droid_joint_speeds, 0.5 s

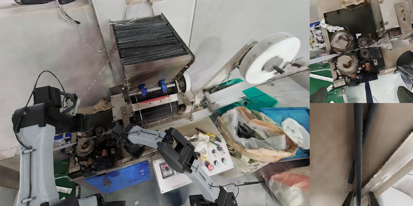R joints 54 133 103 -61 0 96, 255 103 16, 0 -1 -100, -66 -75 1, 21. L joints 13 78 98 -84 5 11, 277 302 313, 45 1 -90, 1 -100 0, 92. Camera -73 -6 832, 65 -2 -76, -6 -100 -3

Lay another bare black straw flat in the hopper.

[0.00, 0.00, 0.00, 0.00, -0.01, 0.00, 1.00, 0.00, 0.00, 0.00, 0.00, 0.00, 0.00, 0.00]
